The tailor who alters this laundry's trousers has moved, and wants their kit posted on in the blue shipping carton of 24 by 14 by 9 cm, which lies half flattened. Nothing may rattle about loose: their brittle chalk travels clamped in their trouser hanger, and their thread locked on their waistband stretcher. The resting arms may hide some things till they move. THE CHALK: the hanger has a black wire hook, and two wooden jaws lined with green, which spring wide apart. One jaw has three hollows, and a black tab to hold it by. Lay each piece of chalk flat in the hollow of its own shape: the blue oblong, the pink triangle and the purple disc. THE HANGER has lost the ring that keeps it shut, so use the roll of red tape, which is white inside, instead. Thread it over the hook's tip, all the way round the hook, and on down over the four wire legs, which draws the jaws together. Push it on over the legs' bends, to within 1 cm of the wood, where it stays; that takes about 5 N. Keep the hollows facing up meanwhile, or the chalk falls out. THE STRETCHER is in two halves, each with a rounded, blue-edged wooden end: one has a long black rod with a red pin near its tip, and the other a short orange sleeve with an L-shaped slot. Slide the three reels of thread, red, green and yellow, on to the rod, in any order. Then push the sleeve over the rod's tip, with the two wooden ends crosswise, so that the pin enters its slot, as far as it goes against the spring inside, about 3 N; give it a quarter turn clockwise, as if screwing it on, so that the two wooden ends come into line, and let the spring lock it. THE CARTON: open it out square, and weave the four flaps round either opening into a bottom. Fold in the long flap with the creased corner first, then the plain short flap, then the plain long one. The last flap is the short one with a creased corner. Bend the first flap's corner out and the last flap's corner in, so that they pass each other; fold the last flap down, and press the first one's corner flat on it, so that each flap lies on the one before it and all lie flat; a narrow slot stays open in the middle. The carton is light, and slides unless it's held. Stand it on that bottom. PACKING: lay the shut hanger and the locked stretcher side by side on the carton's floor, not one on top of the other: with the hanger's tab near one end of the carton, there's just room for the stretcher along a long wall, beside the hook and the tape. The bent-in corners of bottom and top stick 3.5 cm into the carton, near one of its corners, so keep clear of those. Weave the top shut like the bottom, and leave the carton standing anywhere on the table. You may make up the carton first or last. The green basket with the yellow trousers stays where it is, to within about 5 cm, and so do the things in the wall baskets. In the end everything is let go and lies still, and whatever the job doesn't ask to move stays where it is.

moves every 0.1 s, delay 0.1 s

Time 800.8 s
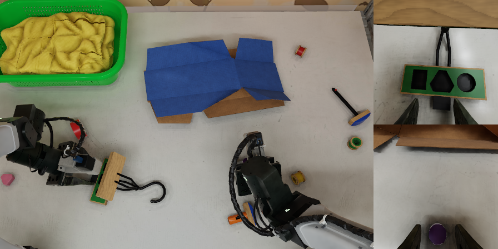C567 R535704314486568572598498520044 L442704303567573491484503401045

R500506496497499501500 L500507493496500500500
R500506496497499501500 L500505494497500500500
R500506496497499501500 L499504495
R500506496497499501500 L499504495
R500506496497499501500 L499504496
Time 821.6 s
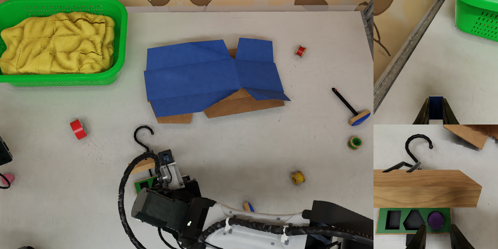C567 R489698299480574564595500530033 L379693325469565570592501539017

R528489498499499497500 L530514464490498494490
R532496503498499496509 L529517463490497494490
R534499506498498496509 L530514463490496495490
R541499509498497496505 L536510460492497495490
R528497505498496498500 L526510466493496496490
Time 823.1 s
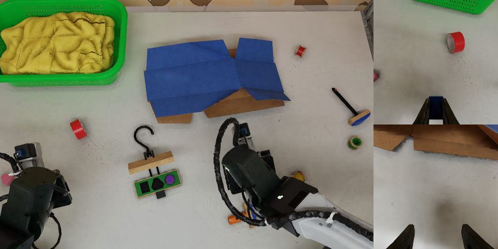C567 R530695311491577563596491525063 L423687301488572568597493525017

R526497510499492501505 L521500478498490502490
R518496507500492502500 L510499483499489503490
R516496507500491502508 L507498487501487502490
R518496509501490502508 L510497488503487502490
R525496512501491502500 L522498487502491503490
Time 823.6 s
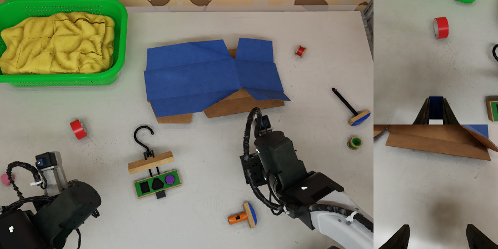C567 R543695315493579560596489526074 L437688295489575565596491527017

R515495509501491502500 L512498491503491504490
R513494510502490502500 L510497494504491503490
R516493511502490502500 L513497495504492503490
R525493515502491502500 L523497495504495503490
R515493513502491502500 L514497497504495504490
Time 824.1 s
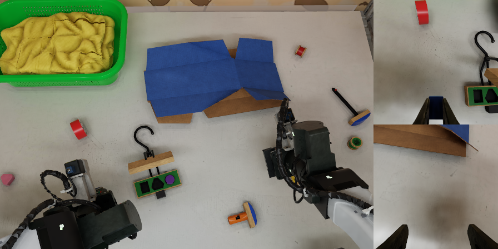C567 R558696319495581558596488525076 L451689291488577563595491529017

R512491516503489502500 L513498499504495504490
R515487520505489502500 L517498500504496503490
R524486524505491502500 L526500500504498504490
R515486521505491502500 L516499501504498505490
R514486521505490502500 L516502504504498504490
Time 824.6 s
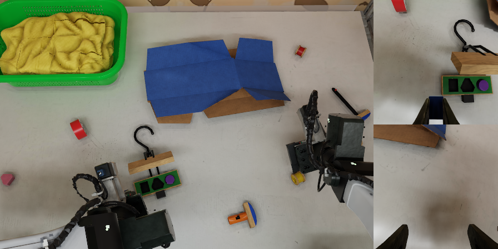C567 R571698322496583555596487526076 L466690290490578562595489529017

R519486522505490501500 L518504506504498505490
R528487523505491501500 L525508507504499505490
R517488519505492501500 L516505505504499505490
R515489518504491502500 L502507508504499505490
R518489519504491502500 L490511510504499506490
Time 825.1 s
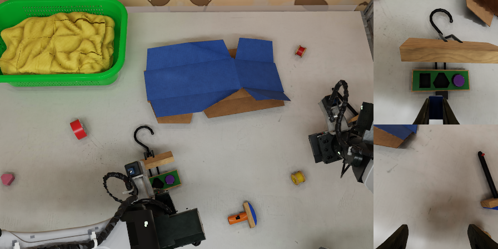C567 R584698328497583555595485528076 L479694292492578562595486529017

R528489523504492501500 L486517513504499507490
R518490516503493502500 L483516510503499509490
R515491515503491502500 L480512506502499510490
R516492515502491502500 L481506502502500509490
R521492517502492502500 L480504501502500510490
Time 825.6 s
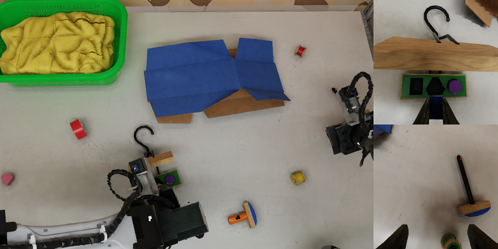C567 R596697333498583555594482530076 L481697295493577563594483530017

R518492514502493502500 L478505500502500510490
R511493511502493503500 L477505499502500511490
R507494508502493504500 L477505499502499511490
R505494507502494504500 L477504499502499511490
R503494507503494504500 L477504499502499511490
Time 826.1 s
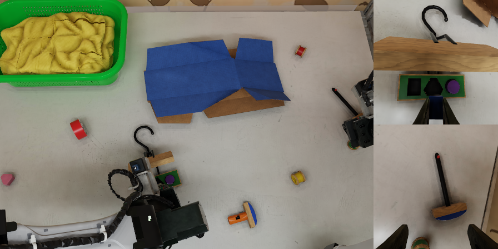C567 R607698337499584555593480532076 L481697295494577564594483530017

R500493507503494504500 L477504499502499511490
R499493507503494505500 L477504499502499511490
R499493507503495505500 L477504499502499511490
R499493507503495505500 L479503500502499510490
R499493507503495505500 L484502500501499508490
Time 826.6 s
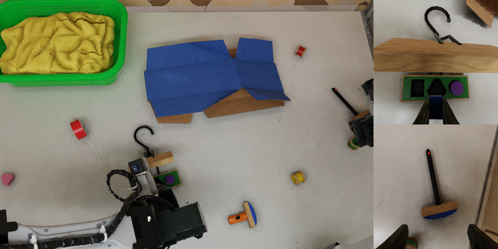C567 R611698338499584554592480533076 L479698295492576564594485530017

R496493506503495504500 L490500500501500505490
R493492506503495505500 L493500500501500504490
R491492505503496505500 L494500500501500503490
R491492505503496505500 L494500500
R491492505503496505500 L494501500
